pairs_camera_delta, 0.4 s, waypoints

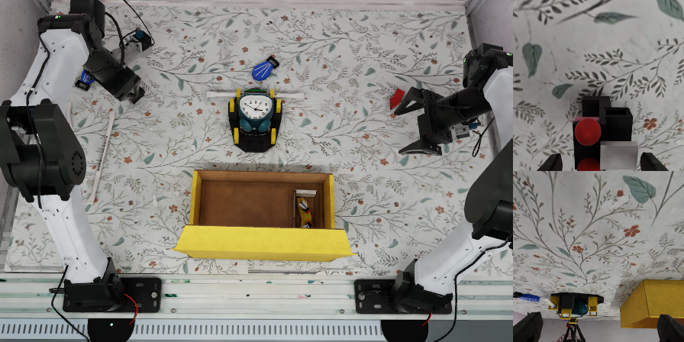R 315 -86 837, -53 26 81, -1 95 -31, 91. L -304 -197 907, 10 17 98, 75 63 -19, 54. Camera 867, 1 -31 -95

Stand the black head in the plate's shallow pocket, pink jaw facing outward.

R: position x=+0 y=+0 z=+0 grip=+1 | L: position x=+5 y=+0 z=+13 rotation rx=+0.4 ry=+0.1 rz=+0.6 grip=-1
